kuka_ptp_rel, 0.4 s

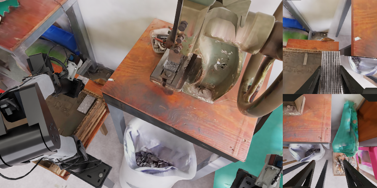R joints -37 38 25 -43 -23 -30, 190 -283 90, 64 0 -77, 0 -100 0, 71. L joints 48 79 34 -17 24 38, 244 390 43, 58 5 -81, 7 -100 0, 45. Camera -19 -27 726, 43 22 -87, 45 -89 0

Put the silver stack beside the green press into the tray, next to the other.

R: GRIP(70.4)
L: PTP_REL {A1 6.41, A2 10.32, A3 -1.62, A4 8.72, A5 2.86, A6 6.35}
L: GRIP(34.4)
